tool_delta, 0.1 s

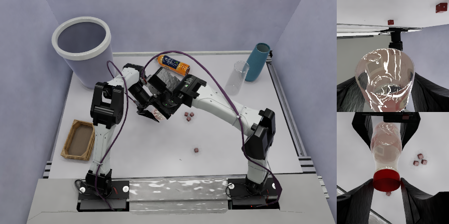R -5 747 437, -33 87 37, 62 -10 78, 40. L -31 849 467, 61 62 -50, 66 -5 75, 60. Camera 956, 0 87 50, 100 0 0

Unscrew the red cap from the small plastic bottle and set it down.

R499502478499499487493 L500500500500500500497
